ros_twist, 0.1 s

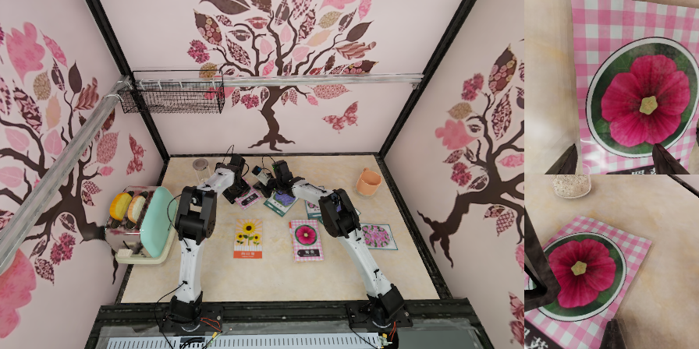R 532 100 13, 32 77 -55, 92 -38 0, 0. L 477 175 21, 26 -6 -96, 62 -76 21, 62. Camera -129 73 881, 65 -1 -76, -2 -100 -1

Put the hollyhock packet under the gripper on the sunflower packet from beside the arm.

right_twist: {linear: {x: 0.000, y: 0.000, z: -0.006}, angular: {x: 0.00, y: 0.00, z: 0.00}}
right_gripper: {position: 0.000}
left_twist: {linear: {x: 0.013, y: -0.023, z: 0.003}, angular: {x: 0.02, y: 0.02, z: 0.00}}
left_gripper: {position: 0.063}
